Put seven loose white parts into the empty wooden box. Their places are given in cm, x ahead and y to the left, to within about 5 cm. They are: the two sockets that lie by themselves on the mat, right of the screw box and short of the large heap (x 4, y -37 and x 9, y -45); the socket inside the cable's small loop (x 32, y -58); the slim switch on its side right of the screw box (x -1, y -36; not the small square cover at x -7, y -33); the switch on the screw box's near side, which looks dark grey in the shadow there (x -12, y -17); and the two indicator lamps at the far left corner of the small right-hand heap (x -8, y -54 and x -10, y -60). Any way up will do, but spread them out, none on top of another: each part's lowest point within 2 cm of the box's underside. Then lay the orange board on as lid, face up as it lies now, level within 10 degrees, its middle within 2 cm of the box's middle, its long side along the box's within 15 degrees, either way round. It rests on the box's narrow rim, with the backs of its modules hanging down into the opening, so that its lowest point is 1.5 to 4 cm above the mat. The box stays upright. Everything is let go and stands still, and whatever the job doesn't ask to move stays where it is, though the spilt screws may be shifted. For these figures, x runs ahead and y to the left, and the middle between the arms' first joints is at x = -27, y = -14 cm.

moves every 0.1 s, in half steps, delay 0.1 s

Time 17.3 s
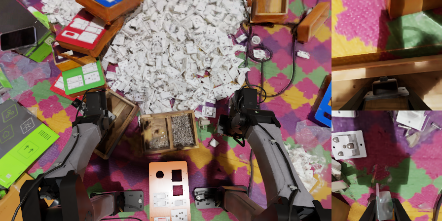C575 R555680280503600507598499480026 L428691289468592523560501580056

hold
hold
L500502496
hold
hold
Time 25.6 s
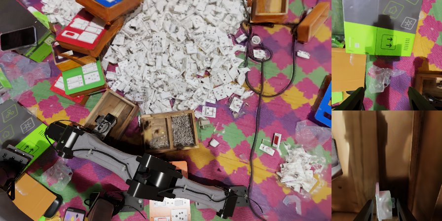C575 R433691267500600510587505451035 L385647247464591519546500589065

hold
hold
hold
R494484501
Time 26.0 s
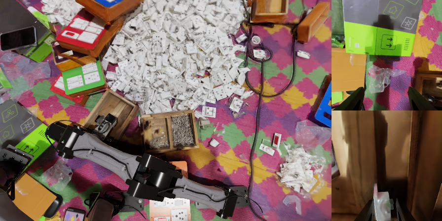C575 R434691267501600509587504451034 L385647247464591519546500589065

R490470503
R487456505
R487444507
R497424508507498515500
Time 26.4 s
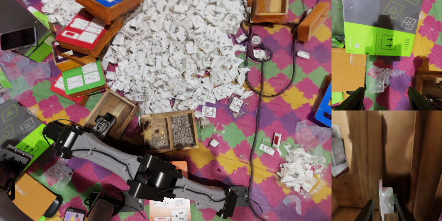C575 R431687268497599511587508451034 L385647247464591519546500589065

R511414509510498521500
R543420514510488519500
R537394532515476530500
R530394541517470530500
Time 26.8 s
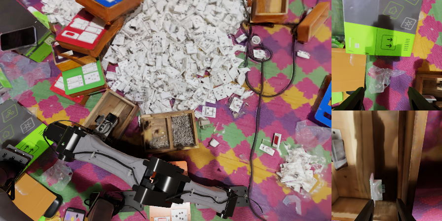C575 R437681266496599511588508453034 L385647247464591519546500589065

R539418550514464524500
R550446545511458513500
R555466536507458507500
R557464532507454507500
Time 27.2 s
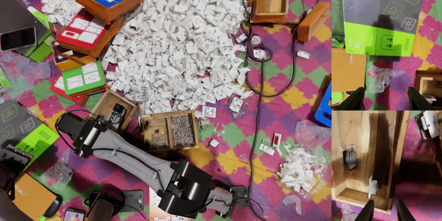C575 R448673272490598514593515466034 L385647247464591519546500589065

R559456532509452509500
R555452530509454511500
R557450532509452511500
R559454532509450509500
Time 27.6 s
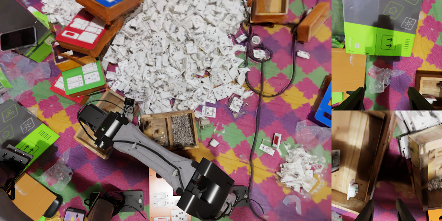C575 R460671275490599512598512484034 L385647247464591519546500589065

R557460528509452509500
R561462528509452507500
R563460529509450507500
R557460528509452509500
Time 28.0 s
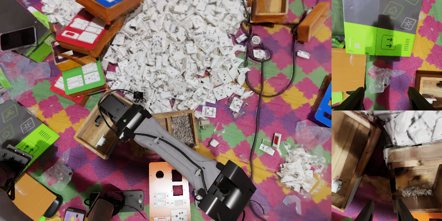C575 R473669279490599511599510503034 L385647247464591519546500589065

R563462529509452507500
R568466525507450507500
R564468521508450505500
R568470521508450505500
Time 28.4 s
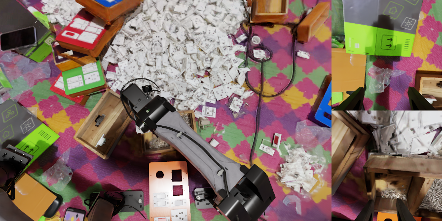C575 R485667284489599511597509521034 L385647247464591519546500589065

R570472519508448505500
R569474515506450505500
R573476515506448503500
R575478512506446503500
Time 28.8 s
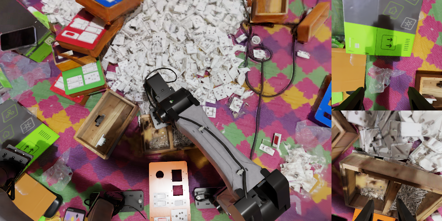C575 R497665288487599511592507539034 L385647247464591519546500589065

R569478509504450502500
R574480507504448502500
R573480509506446505500
R570480507506448505500
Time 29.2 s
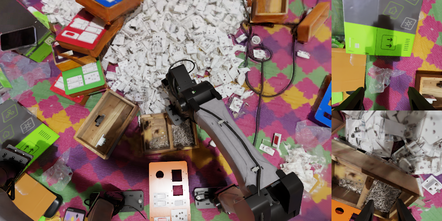C575 R509665292488599509582505557034 L385647247464591519546500589065

R572484507506448505500
R570490507506444505500
R562492504504448504500
R562504504504448504506
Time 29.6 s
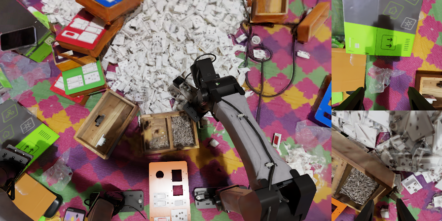C575 R523666296488599508570503572034 L385647247464591519546500589065

R562514506504446504506
R554520503502450504500
R549530509504452504506
R539538510501454506506
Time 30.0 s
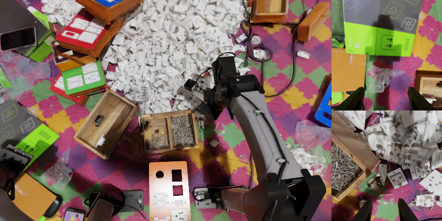C575 R534667297488599507554501584040 L385647247464591519546500589065

R533542513501458506500
R526536519505462509500
R514524518507470509500
R510518517507474509505
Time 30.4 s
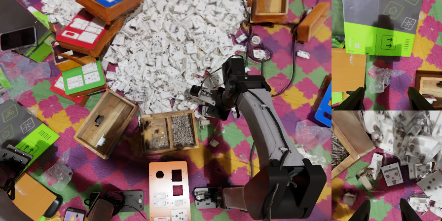C575 R541673297488599503540502592044 L385647247464591519546500589065

R509518515505480509505
R509520515503482508500
R507520513503484508500
R507518511503486508500
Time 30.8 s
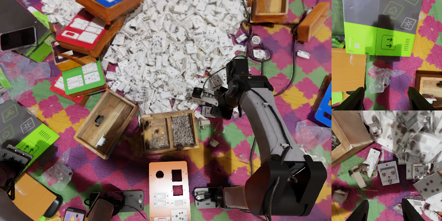C575 R544675299488599504532500595049 L385647247464591519546500589065

R507518511503486508500
R507518511503486508500
R503516510503490508500
R497510508503492510500
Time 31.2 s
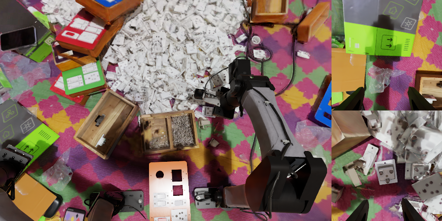C575 R546677299488599504527500596049 L385647247464591519546500589065

R495506508501494510500
R495506508501496510500
R495506506501496510500
R493504507501496508500
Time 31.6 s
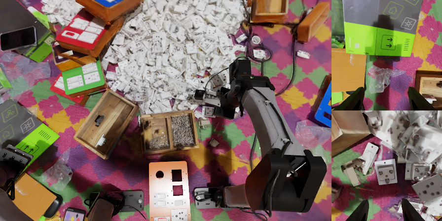C575 R546678299488599503525500597049 L385647247464591519546500589065

R495502508501498508500
R495502506
R497498506
R500496504
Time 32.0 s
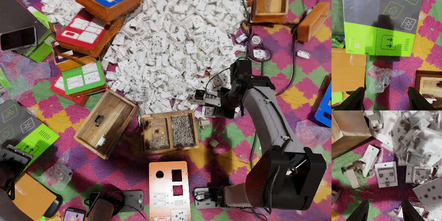C575 R546678300484599503524501597049 L385647247464591519546500589065

R500496504
R500498504
R500498502
R500498502
R500498502
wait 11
R500516502502500498506
R498534502502500498506
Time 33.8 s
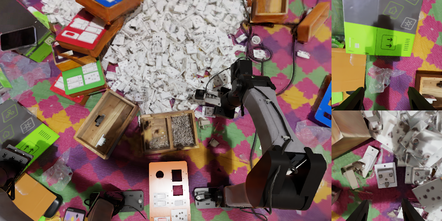C575 R545678300483599504524501597050 L385647247464591519546500589065

R498536498
R499548490
R495552485494500499500
R495546485492500499500
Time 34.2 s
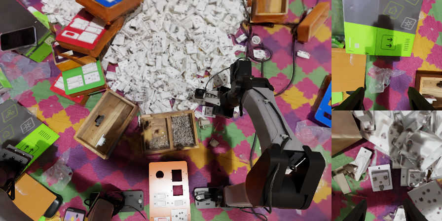C575 R545681302484598507524497597054 L385647247464591519546500589065

R496544483492500499500
R493540485494500499500
R492540483494500499500
R492536481492500499500
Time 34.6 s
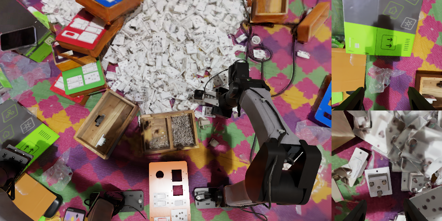C575 R545685303484598507524497597054 L385647247464591519546500589065

R492536481492500499500
R492536479492502499500
R492538479492502499500
R492536477492502499500
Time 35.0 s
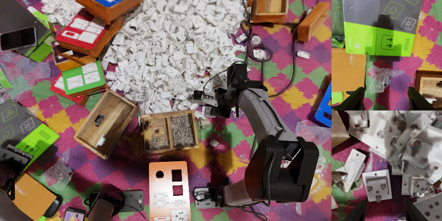C575 R545687303484598507524497597054 L385647247464591519546500589065

R494532479492500499500
R494526477492500499500
R494524477492500499500
R494522477490500499500
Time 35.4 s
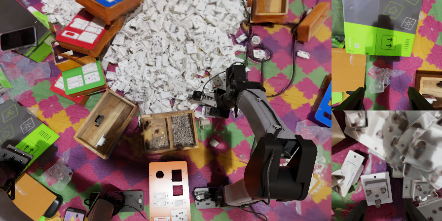C575 R545689303484598508524496597054 L385647247464591519546500589065

R494522475490500499500
R494522475490500499500
R496518478492500499500
R499512486
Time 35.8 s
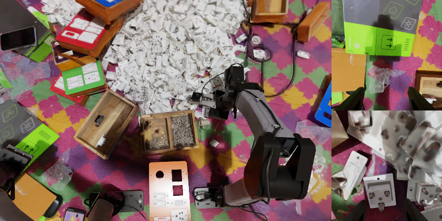C575 R544690302483598505524499597054 L385647247464591519546500589065

R500504496
hold
hold
R502500500500500500460
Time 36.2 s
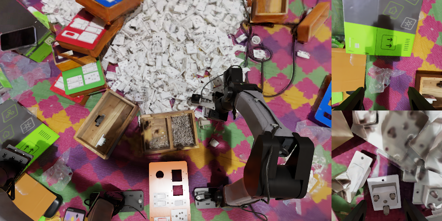C575 R544691300484599504524500597054 L385647247464591519546500589065

R500500500500500500460
R500500500500500500465
R500500500500500500467
R500500500500500500467
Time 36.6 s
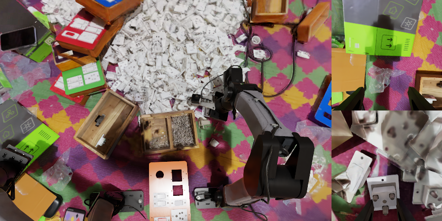C575 R544691300484599504524500597034 L385647247464591519546500589065

R500500500500500500467
R508494501
R516488502
R524482500
R526476501
R528464501
R526450503
R518436504
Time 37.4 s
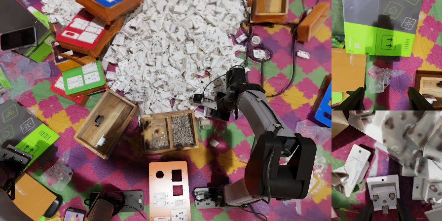C575 R546691300484599503526501597034 L385647247464591519546500589065

R512428501
R510424497
R511420495
R511430495
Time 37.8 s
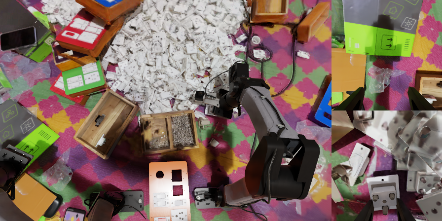C575 R547686301484599502525502597034 L385647247464591519546500589065

R510440497506498499490
R511452495
R510456497
R510458499506498501490
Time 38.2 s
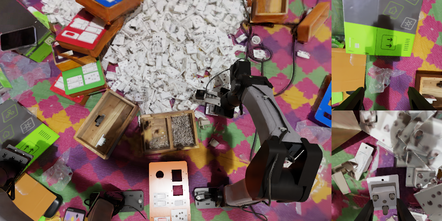C575 R547683301484599501525503597034 L385647247464591519546500589065

R510458501506498501490
R508462503508498501490
R504474502
R500490498
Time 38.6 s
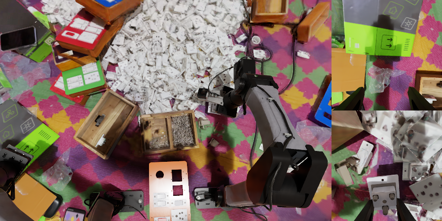C575 R548678301484599504525500597034 L385647247464591519546500589065

hold
R500504500
R500504502
R498504502
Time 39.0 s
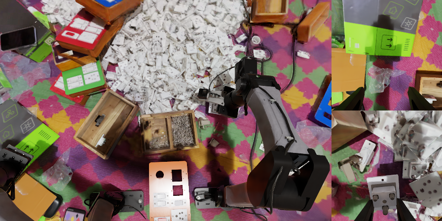C575 R548677300484599504524500597034 L385647247464591519546500589065

R498504502
R498504502
R498504502
R498504502
R498504502
R498504502
R498504502
R498504502
R500504502
R500504502
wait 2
R484486502
R468470501500502500490
R436440500500506500490
R408412497500510502490
R399412490498512502490
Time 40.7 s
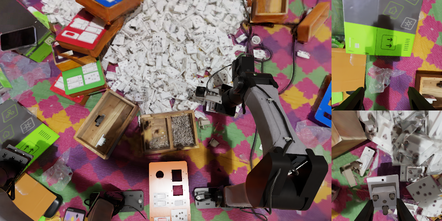C575 R543674302484598505524499597034 L385647247464591519546500589065

R405420480498516502490
R416434473496518502490
R446452474496516500490
R444460480498516500490
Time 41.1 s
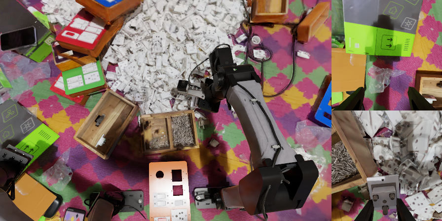C575 R528665303482598507526498596034 L385647247464591519546500589065

R435466483498516500490
R417464486502514500490
R437470488502512500490
R441480490500514498490
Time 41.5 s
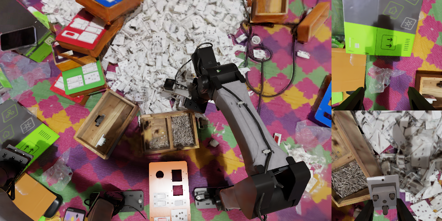C575 R516662301481598507529499596034 L385647247464591519546500589065

R436486494500516498490
R422488498502516498490
R436496498500510496490
R438504502500512496490
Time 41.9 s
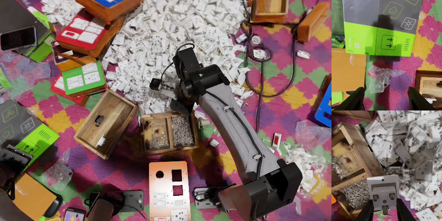C575 R505659299479597508532499595034 L385647247464591519546500589065

R435504507500516496490
R421500510504516496490
R435500507504512496490
R435502505504512496490
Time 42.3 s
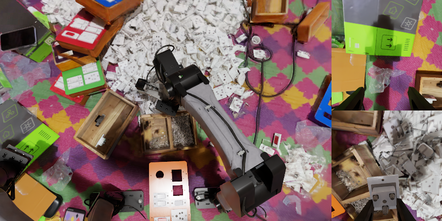C575 R494660298479597507535501594034 L385647247464591519546500589065

R433502511504516496490
R416500514506516497490
R433502507504512496490
R435502504504512496490
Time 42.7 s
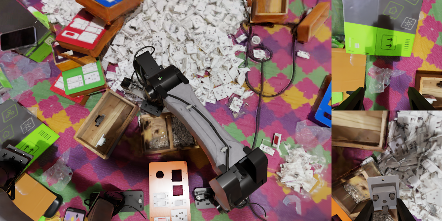C575 R483660298478597509538500592034 L385647247464591519546500589065

R433502507504514496490
R419502510506516497490
R438506502505512494490
R440516498503512494490
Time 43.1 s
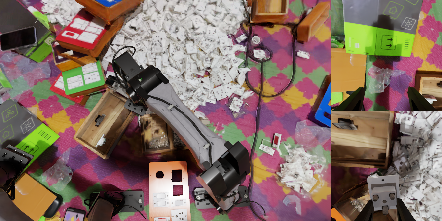C575 R470659299476596511541499591034 L385647247464591519546500589065

R440522500501514494490
R425528504503516494490
R444526498501512492490
R452542495501512490490
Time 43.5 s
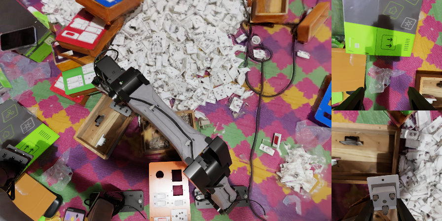C575 R459662300476596512544500590034 L385647247464591519546500589065

R460554498499514490490
R453568503501514490490
R464584502499512488490
R478584502499508488490
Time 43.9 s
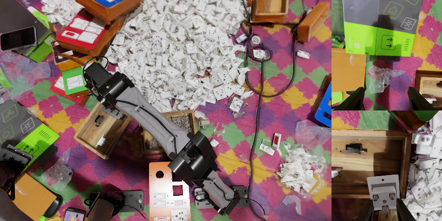C575 R453670298479597509547502588034 L385647247464591519546500589065

R487562509503508492490
R493552513507506495490
R499554510505506494490
R503560508503504492490
